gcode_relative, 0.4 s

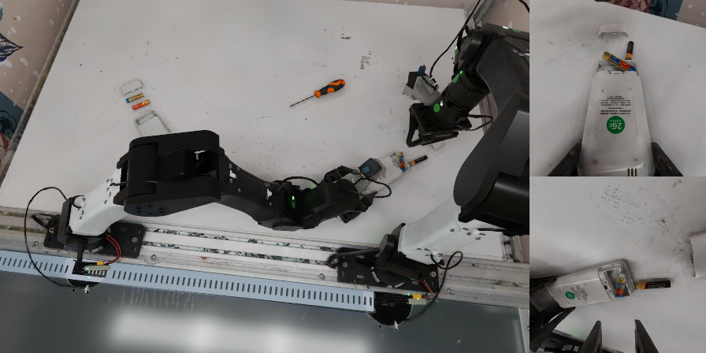R 255 -343 91, -10 13 -99, 31 -94 -16, 26. L 178 -255 13, 57 -70 -44, -78 -63 -1, 55. Camera -114 -67 719, 38 4 -93, 11 -99 0

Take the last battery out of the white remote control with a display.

T1 G91 G1 X-5.3 Y4.2 Z-28.7 A0.0 B0.4 C-0.7 S25.6
T2 G91 G1 X0.0 Y0.0 Z0.0 A0.0 B0.0 C0.0 S44.2
